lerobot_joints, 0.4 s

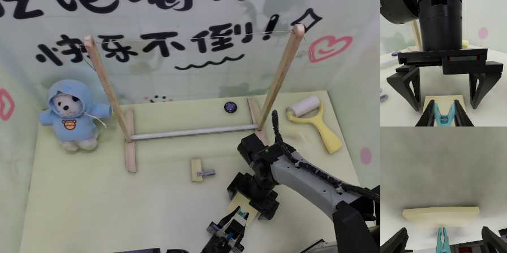R joints 24 91 49 -58 -18 64, 166 -179 26, -28 22 -93, -66 -75 2, 93. L joints -87 127 48 70 -45 -5, 142 -156 61, 74 -66 -12, -67 -74 -3, 26. Camera 32 -18 852, 43 -2 -90, -7 -100 -1
{"right_j1.pos": 23.9, "right_j2.pos": 91.0, "right_j3.pos": 48.7, "right_j4.pos": -57.7, "right_j5.pos": -18.3, "right_j6.pos": 63.9, "right_grip.pos": 99, "left_j1.pos": -87.1, "left_j2.pos": 127.3, "left_j3.pos": 47.5, "left_j4.pos": 70.3, "left_j5.pos": -44.9, "left_j6.pos": -5.2, "left_grip.pos": 27}

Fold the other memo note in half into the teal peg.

{"right_j1.pos": 23.7, "right_j2.pos": 92.5, "right_j3.pos": 47.6, "right_j4.pos": -54.4, "right_j5.pos": -18.0, "right_j6.pos": 62.9, "right_grip.pos": 100, "left_j1.pos": -87.1, "left_j2.pos": 128.1, "left_j3.pos": 48.3, "left_j4.pos": 71.2, "left_j5.pos": -46.1, "left_j6.pos": -5.4, "left_grip.pos": 26}
